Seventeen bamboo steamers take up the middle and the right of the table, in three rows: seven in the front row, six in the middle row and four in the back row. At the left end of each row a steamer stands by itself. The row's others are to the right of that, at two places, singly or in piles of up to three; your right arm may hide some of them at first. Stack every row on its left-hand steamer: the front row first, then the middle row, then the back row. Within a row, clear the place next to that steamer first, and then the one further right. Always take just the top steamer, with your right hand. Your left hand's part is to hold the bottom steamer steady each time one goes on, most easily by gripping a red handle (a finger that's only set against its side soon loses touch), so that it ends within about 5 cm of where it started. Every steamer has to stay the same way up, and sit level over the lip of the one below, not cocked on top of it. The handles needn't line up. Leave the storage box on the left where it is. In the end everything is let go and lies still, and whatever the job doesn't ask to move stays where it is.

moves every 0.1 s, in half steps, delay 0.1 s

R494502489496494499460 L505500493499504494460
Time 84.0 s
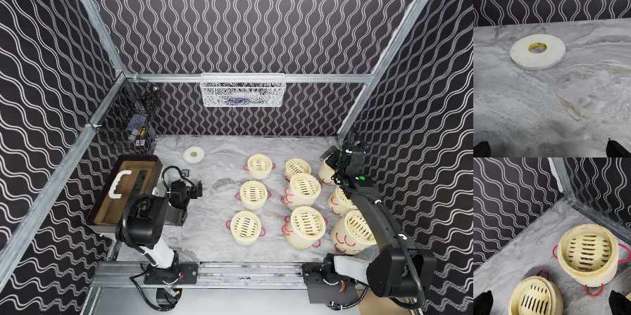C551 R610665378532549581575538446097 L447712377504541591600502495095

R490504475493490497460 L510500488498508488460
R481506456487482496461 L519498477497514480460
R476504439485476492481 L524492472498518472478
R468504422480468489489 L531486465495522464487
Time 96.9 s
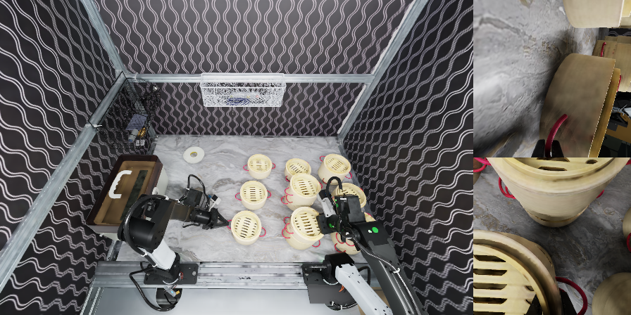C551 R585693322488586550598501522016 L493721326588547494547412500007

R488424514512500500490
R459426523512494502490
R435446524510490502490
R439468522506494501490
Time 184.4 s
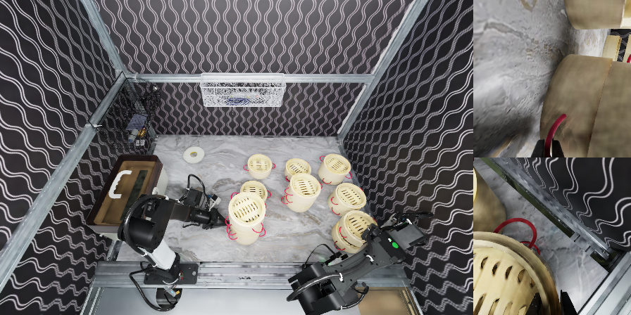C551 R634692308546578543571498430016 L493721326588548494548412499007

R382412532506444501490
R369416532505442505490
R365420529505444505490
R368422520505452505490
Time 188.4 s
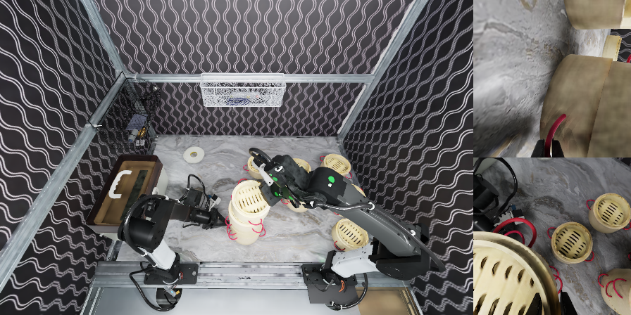C551 R524650333462578549578499563016 L493721326588548494548412499007

R479496505504496510490
R481496505504496510490
R483494505504496510490
R483494505504496510490
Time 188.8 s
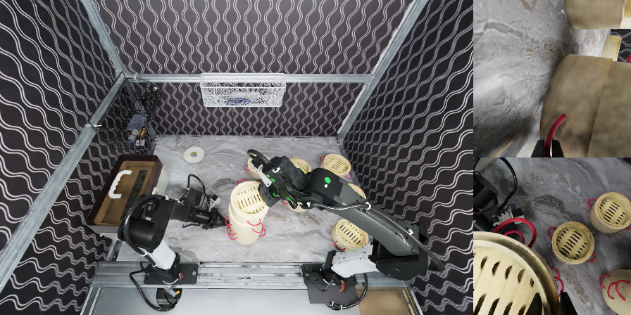C551 R523652333462578549578499563016 L493721326588548494548412499007

R484490504504496510490
R484490504504496510490
R484486504504496510490
R486486504504496510490
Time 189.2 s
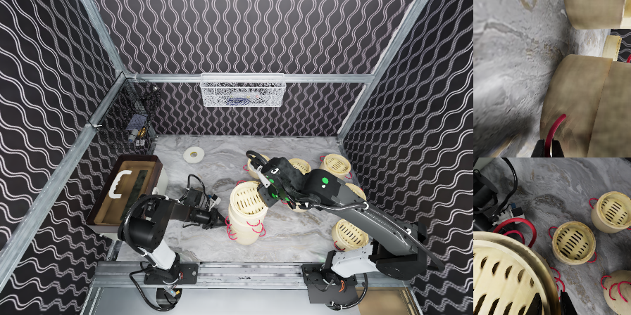C551 R522653333462578549578499563016 L493721326588548494548412499007

R486484504504498510490
R486486504504498510490
R488486504504498510490
R488486504503498508490
R488486504503498508490
R488484504504498510490
R488484504504498510490
R488484504504498510490
R488484504503498508490
R488484504503498508490
R488486504503498508490
R488486504503498508490
R488486504503498508490
R490486504503498508490
R490486504503498508490
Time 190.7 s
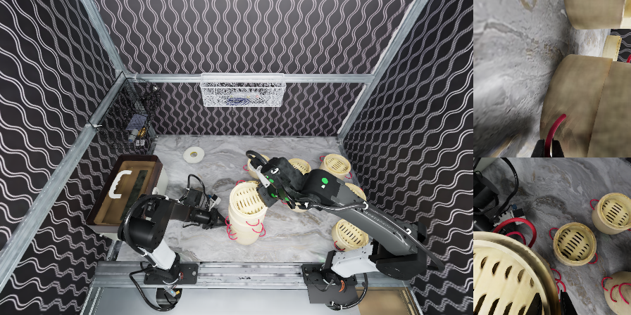C551 R522652333461578549577499563016 L493721326588548494548412499007

R492488503503498506490
R494490501
R494490501
R494490501
R494490501
R494490501
R494490501
R496490501
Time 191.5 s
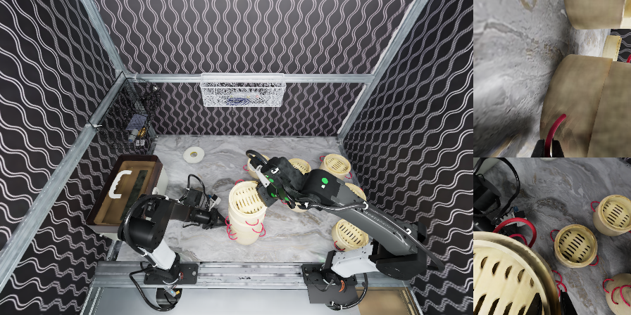C551 R521652333460577549577500564016 L493721326588548494548412499007

R496492501
R498492500
R498494500
R498494500
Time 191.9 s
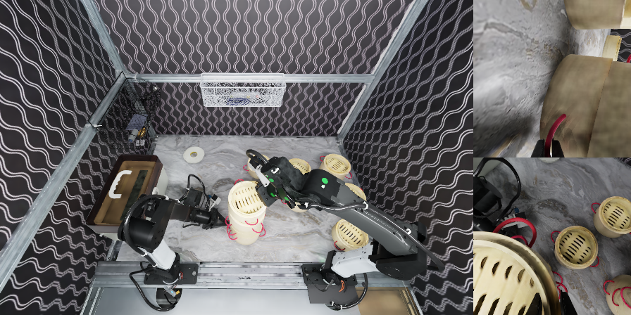C551 R521652333459577549577500564016 L493721326588548494548412499007

R500498498
R499502496498500500490
R499506494
R501510492498500498490
R500514490495500497490
R502516490495500497490
R503518491495500495490
R503522493495502495490
R503522495495502495490
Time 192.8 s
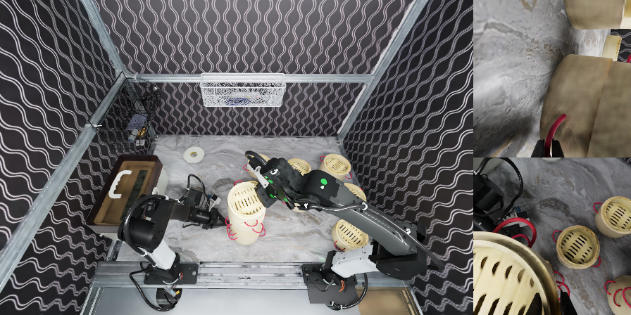C551 R520652333459577549576500565016 L493721326588548494548412499007

R503526495495502493490
R504524497495502493490
R504526497495502493490
R504526497495502493490
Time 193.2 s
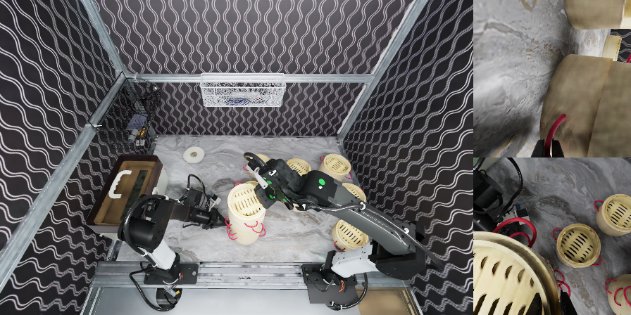C551 R520654333460578548576499565016 L493721326588548494548412499007

R504526497495502493490
R504522497495502495490
R504518497495502495490
R504514497495502497490
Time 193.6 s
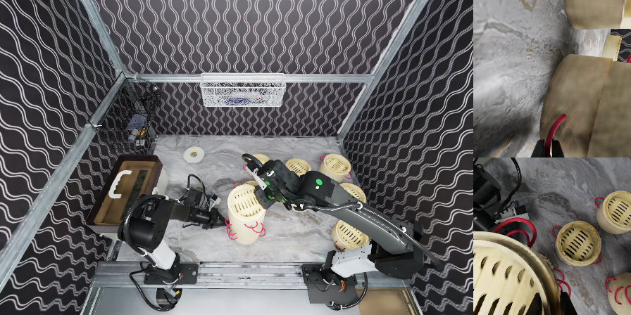C551 R520656333461579547576499565016 L493721326588548494548412499007

R504512497
R504512497
R504512497
R504512497
R504512497
R504512497
R504510497
R504508497
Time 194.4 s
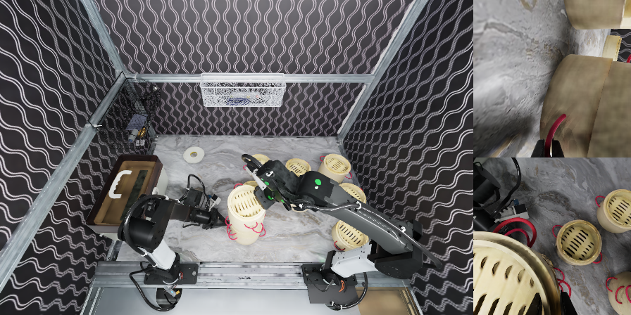C551 R520656332462580547576499565016 L493721326588548494548412499007

R504506497
R504506497
R504506497
R504504497
